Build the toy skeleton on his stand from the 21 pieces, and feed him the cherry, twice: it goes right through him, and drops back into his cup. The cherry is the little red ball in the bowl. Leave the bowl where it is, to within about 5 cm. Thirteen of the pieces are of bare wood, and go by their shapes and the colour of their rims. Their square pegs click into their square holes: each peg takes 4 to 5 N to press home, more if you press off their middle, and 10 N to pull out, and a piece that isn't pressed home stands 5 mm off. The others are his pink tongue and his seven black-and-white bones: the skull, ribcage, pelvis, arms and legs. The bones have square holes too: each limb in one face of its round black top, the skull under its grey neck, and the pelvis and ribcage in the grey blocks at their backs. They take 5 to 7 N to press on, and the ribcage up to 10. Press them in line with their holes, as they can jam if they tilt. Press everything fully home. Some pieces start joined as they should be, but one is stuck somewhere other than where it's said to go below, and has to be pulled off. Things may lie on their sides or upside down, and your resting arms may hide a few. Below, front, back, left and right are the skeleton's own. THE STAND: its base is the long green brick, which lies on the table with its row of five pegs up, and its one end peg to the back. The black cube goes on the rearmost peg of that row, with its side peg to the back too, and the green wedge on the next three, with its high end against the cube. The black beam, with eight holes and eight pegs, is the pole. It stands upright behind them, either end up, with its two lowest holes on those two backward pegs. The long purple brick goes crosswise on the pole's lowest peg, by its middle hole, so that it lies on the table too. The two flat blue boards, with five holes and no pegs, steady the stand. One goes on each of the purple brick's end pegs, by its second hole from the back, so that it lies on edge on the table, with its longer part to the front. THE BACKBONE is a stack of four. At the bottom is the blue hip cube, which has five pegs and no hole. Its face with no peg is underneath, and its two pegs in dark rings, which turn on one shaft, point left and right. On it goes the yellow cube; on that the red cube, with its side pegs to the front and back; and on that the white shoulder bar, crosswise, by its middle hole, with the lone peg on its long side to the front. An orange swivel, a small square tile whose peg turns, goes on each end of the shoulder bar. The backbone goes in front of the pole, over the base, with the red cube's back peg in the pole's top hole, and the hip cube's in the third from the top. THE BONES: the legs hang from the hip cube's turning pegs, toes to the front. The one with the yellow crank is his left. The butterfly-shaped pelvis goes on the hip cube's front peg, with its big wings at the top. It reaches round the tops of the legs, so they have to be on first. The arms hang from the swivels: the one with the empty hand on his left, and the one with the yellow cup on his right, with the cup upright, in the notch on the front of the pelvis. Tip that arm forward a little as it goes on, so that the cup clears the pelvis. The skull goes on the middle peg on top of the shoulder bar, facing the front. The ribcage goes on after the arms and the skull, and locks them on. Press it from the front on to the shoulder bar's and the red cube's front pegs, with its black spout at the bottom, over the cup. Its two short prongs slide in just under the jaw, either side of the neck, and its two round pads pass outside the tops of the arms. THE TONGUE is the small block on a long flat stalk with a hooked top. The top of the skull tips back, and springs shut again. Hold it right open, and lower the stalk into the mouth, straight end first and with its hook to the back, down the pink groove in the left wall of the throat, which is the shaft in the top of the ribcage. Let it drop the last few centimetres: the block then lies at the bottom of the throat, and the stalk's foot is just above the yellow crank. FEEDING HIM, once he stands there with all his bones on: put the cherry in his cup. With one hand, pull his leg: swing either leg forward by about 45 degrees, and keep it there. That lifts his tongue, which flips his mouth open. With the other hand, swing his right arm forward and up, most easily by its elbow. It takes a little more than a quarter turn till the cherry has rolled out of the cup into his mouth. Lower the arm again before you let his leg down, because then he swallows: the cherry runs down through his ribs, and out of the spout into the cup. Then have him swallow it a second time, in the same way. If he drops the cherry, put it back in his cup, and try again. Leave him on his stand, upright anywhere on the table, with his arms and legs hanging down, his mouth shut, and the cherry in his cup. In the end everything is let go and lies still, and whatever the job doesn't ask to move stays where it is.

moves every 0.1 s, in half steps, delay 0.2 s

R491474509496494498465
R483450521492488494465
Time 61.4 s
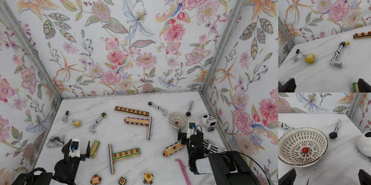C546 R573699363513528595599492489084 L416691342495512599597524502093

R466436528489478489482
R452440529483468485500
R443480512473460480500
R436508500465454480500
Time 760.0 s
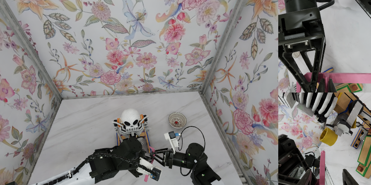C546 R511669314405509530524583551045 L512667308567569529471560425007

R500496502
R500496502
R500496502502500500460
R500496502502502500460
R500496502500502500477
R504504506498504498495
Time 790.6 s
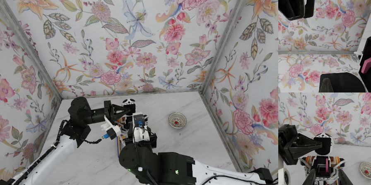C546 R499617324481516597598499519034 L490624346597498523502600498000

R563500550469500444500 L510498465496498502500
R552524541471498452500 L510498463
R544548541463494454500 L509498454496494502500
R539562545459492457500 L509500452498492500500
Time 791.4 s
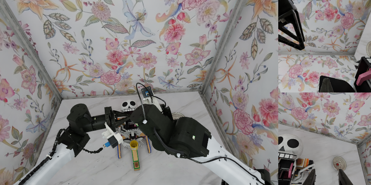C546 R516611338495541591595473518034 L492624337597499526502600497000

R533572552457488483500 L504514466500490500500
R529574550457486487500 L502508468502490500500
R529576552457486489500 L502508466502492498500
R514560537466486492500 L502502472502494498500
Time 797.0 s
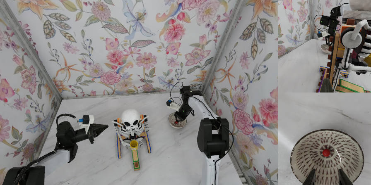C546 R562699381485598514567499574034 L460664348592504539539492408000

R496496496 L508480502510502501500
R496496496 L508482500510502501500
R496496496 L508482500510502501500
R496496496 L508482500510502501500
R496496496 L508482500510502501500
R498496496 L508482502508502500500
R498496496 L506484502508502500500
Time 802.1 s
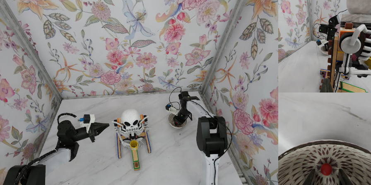C546 R562711382484598514567500574034 L461661349593502538538496407000

R498512502
R496512502
R496512502
R496512502
R496512502
R496512502
R498510502
R498508502
R498506500
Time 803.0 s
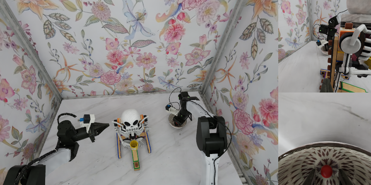C546 R562712382484598514567500574034 L461661349593502538538496407000

R500506500
R500506500
R500506500
R500506500
R500506500
R500506500
R500506500
R500506500
R500506500
R500506500500500500476
R500506500500498500476
R502504500500500500487
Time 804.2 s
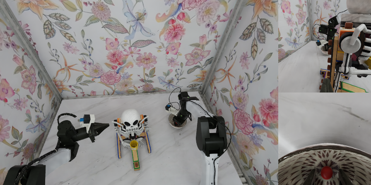C546 R562712382484598514568500574023 L461662349593502538538496407000

R502504500500500498495
R502504500500500498495
R502504500500500498495
R502504500500500498504
R502504500
R502504500
R502504500
R502504500
R502504500
R502504498
R502502500
R502502500
R502502500
R502502500
R502502500
R502504500
R506476496
R510446493
R513420489
R517392489
R521358483510504495500
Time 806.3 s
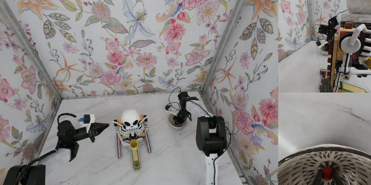C546 R562711381485598512568501574015 L461662349593502538538496407000

R526334474519508487500
R524354471519508489500
R524344463523512483500
R523346453525516480500
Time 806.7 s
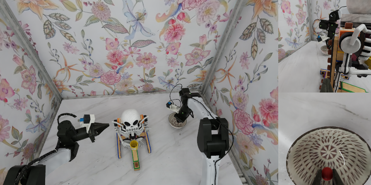C546 R564695379490598517569495572015 L461662349593502538538496407000

R518338435528522476500
R514370443523518481500
R514374435523520481500
R515382423525524480500
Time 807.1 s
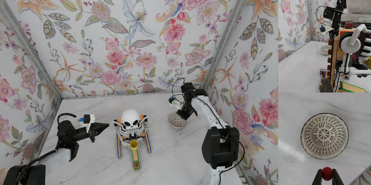C546 R565678373500596528572481566015 L461662349593502538538496407000

R510374404530530476500
R500360396540530476500
R500358396546534477500
R502378398547534481500
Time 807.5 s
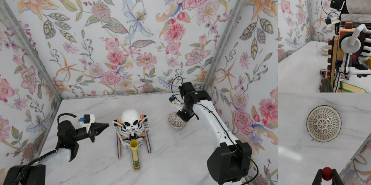C546 R562662360514590541575463555015 L461662349593502538538496407000

R502398404549536485500
R497414414551534491500
R495418424556530497500
R488426437560526506500
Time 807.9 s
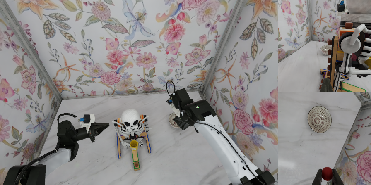C546 R556651348524580555576449541015 L461662349593502538538496407000

R481432447561524512500
R468438460563518520500
R458444469562514528500
R451452475560510536500
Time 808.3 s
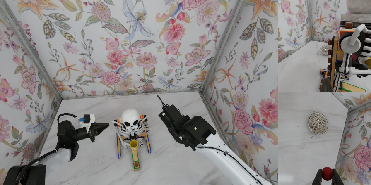C546 R548647337525567570577443527015 L461662349593502538538496407000

R447454479558508542500
R467454488546510537500
R463458490540508539500
R457462489537504542500
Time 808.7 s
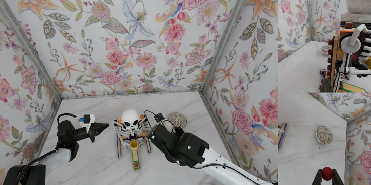C546 R536648332515554583583447520015 L461662349593502538538496407000

R457468487534500538500
R453472485529498542500
R449470485529496546500
R449472485527496546500
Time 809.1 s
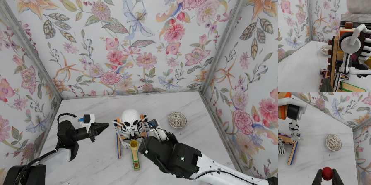C546 R526650330505547588588456518015 L461662349593502538538496407000

R447476485523494548500
R441474486521492549500
R445474489519492547500
R443472488517490549500
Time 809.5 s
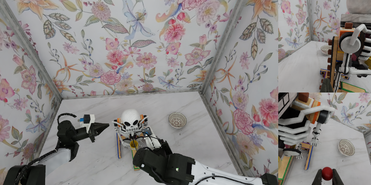C546 R515656326492542590591467524015 L461662349593502538538496407000

R444470493515490549500
R446470493513488547500
R460462496511490541500
R462460498510488537500
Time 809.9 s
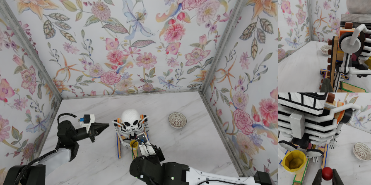C546 R506660323480536591594480529015 L461662349593502538538496407000

R466458498510488535500
R468460498508488533500
R472458496508488529500
R476454499508490527500
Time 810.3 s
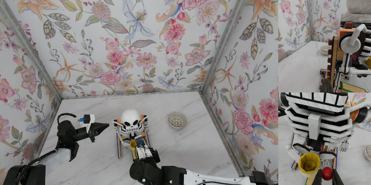C546 R501662323471533590593488534015 L461662349593502538538496407000

R478456499508490525500
R480456501508490525500
R482458501509490523500
R484456501509492523500
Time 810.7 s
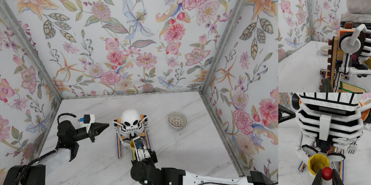C546 R497663322465530589592493538015 L461662349593502538538496407000

R486454501509492523500
R490452503509494521500
R494454504507496516500
R498452504507498516500
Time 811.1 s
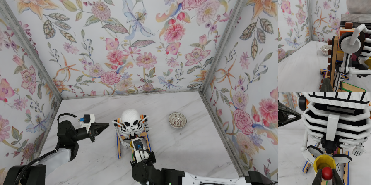C546 R495664322461527588591496542015 L461662349593502538538496407000

R500454504505500514500
R502454504505500514500
R502456504505500514500
R502456504505500514500
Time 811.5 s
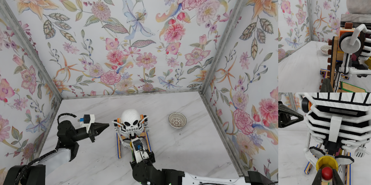C546 R494663322460526588591497542015 L461662349593502538538496407000

R502456504505500514500
R502456504505500514500
R502456504505500512500
R502458504505500512500
R502464504503500510500
R502468504503500510500
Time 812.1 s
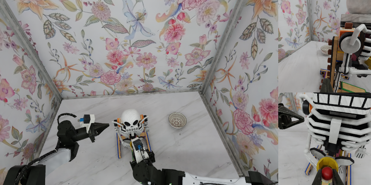C546 R494661322459525588590498543015 L461662349593502538538496407000

R502470502503500508500
R502470502503500508500
R504472502501500508500
R504472504501502508500
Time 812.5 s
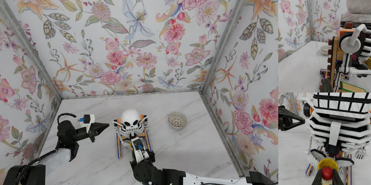C546 R494661322459524588590498543015 L461662349593502538538496407000

R504472504501502508500
R504472504501502508500
R504472504503502508500
R504472502503502508500
R502474502501500508500
R502476504502502506500
R502478504502502506500
R500478502502500506500
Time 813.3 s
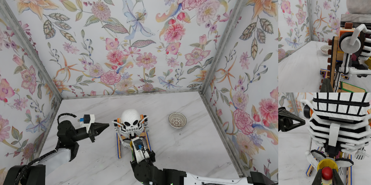C546 R494660322458524588590499543015 L461662349593502538538496407000

R500478502502500506500
R500478502502500506500
R500478502502502506500
R500478502502502506500
R500478502502502506500
R502478504502502506500
R502478504502502506500
R502482502
R502484502
R500486502
R500486502
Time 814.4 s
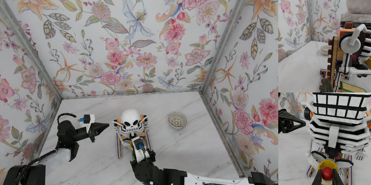C546 R494659322458523588590500543015 L461662349593502538538496407000

R500486502
R500486502
R502486502
R502488502
R502492502
R502494502
R502494502
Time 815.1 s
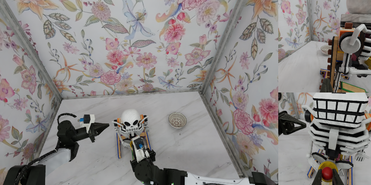C546 R494658322458523588590501543015 L461662349593502538538496407000

R502496502
R502496502
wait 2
R499506510
R497514516
R495514514
R489522511
R487530509500496496500
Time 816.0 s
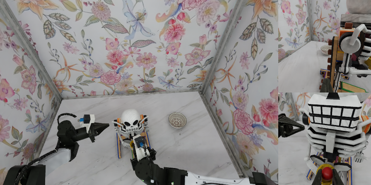C546 R494657324459521589591503541015 L461662349593502538538496407000

R487534511498496494500
R490536507498496494500
R492542503499496492500
R494544500499496492500
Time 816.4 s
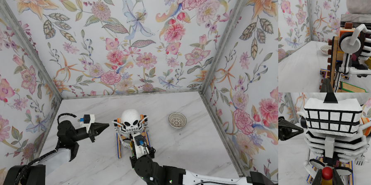C546 R493658325459520589591503541015 L461662349593502538538496407000

R498548500499496492500
R498544500499496492500
R498540500499496492500
R498534498499496492500
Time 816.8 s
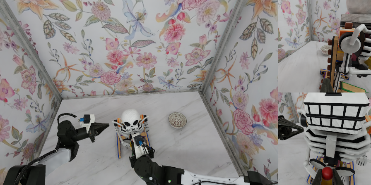C546 R493659326459520589591504541015 L461662349593502538538496407000

R498536498499496492500
R498536498497496492500
R498536498497496492500
R498536498497496490500
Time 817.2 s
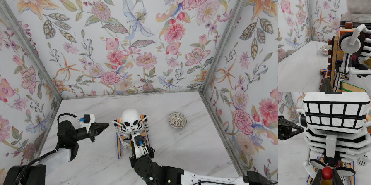C546 R493659326458519589591504542015 L461662349593502538538496407000

R500536498497498490500
R500536498497498492500
R500536498497498490500
R500536498497498490500
R500536498499498490500
R500536498497498492500
R500544498497498490500
R500550498497496488500
R500556498497496486500
R500558498497496486500
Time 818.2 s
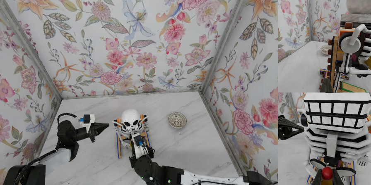C546 R493660326458520589591504542015 L461662349593502538538496407000

R500550498497496486500
R500542498497496488500
R500524498498498494500
R500510500498498498500
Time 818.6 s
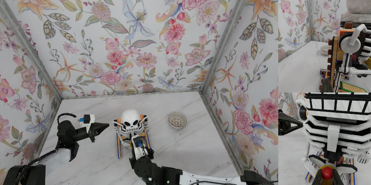C546 R493662326458521588591502542015 L461662349593502538538496407000

R500510500
R500510498
R500510498
R500512498
R500512498
R500510498
R500512498
R500512498
R500512498
R500510498
R500510498
R500510498
R500510498
R500510498
R500510498
R502510500
R502510500
R502510500
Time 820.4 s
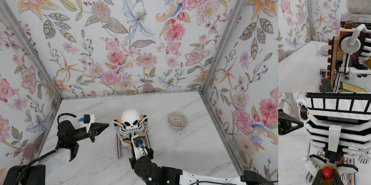C546 R492662325458522588590502543015 L461662349593502538538496407000

R504510500
R502510500
R504510500
R504510500
R504510500
R504510500
R504508500
R502508500
R502508500
R502506500
R502506498
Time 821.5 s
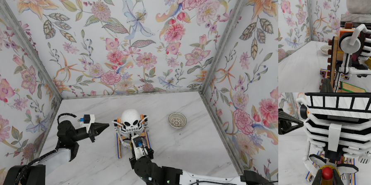C546 R492663326458522588590502543015 L461662349593502538538496407000

R502508500
R502506500
R502506500
R502506498
R502506500
R502506500
R502506498500500498514 L496476498
R502506498500500498511 L490456495502500500500
R514496475500500498507 L496448498
R525484449 L506452502504500500500
R525486453 L506474504
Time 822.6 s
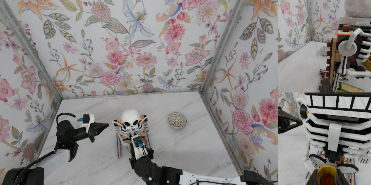C546 R493663325458522588590502543027 L461657347593502537537498407000

R527490458500496502500 L502490506
R528504466498490502500 L502494506
R524510465502474504474 L500492506
R516508467506460506474 L500490506
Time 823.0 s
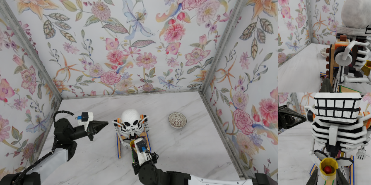C546 R496659318454520586588503546027 L461655347593502537537498407000

R506510472514454501491 L500490506
R497506478520450497500 L500490506
R491504481529450490500 L500490506
R489504483535452484500 L500490506
